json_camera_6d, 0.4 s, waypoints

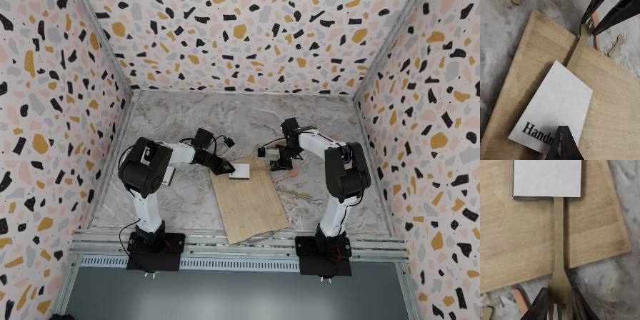R 137 28 1053, -43 48 76, -2 -85 52, 24. L -32 40 1039, 78 34 52, 39 38 -84, 0. Camera 960, 2 -50 -87
{"right": {"position": [0.137, 0.028, 1.053], "rotation": [-0.901, -0.212, -0.379, -0.020, -0.853, 0.522], "gripper": 0.024}, "left": {"position": [-0.032, 0.040, 1.039], "rotation": [0.488, -0.857, -0.165, 0.392, 0.384, -0.836], "gripper": 0.000}}

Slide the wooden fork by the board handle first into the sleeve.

{"right": {"position": [0.126, 0.027, 1.053], "rotation": [-0.899, -0.215, -0.382, -0.017, -0.853, 0.522], "gripper": 0.010}, "left": {"position": [-0.032, 0.040, 1.038], "rotation": [0.497, -0.851, -0.169, 0.395, 0.396, -0.829], "gripper": 0.000}}
